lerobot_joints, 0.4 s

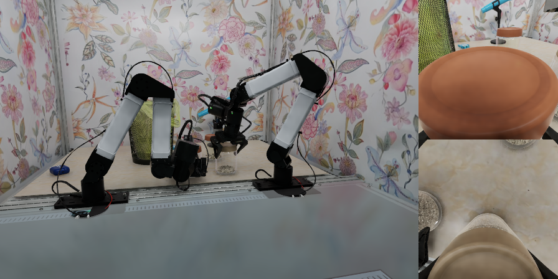R joints 49 66 41 -48 12 31, 175 -152 77, 34 9 -94, 28 -96 1, 86. L joints -87 120 26 76 -69 -16, 175 -10 47, 95 -29 -12, -29 -96 -2, 86. Camera -796 123 331, 96 -20 -19, -21 -98 0
{"right_j1.pos": 49.3, "right_j2.pos": 66.1, "right_j3.pos": 41.1, "right_j4.pos": -47.9, "right_j5.pos": 11.7, "right_j6.pos": 31.4, "right_grip.pos": 91, "left_j1.pos": -86.7, "left_j2.pos": 119.9, "left_j3.pos": 26.4, "left_j4.pos": 75.6, "left_j5.pos": -68.6, "left_j6.pos": -16.2, "left_grip.pos": 91}

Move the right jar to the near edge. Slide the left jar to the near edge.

{"right_j1.pos": 49.5, "right_j2.pos": 65.7, "right_j3.pos": 41.1, "right_j4.pos": -47.7, "right_j5.pos": 11.9, "right_j6.pos": 31.5, "right_grip.pos": 100, "left_j1.pos": -86.7, "left_j2.pos": 119.8, "left_j3.pos": 26.4, "left_j4.pos": 75.6, "left_j5.pos": -68.5, "left_j6.pos": -16.2, "left_grip.pos": 75}
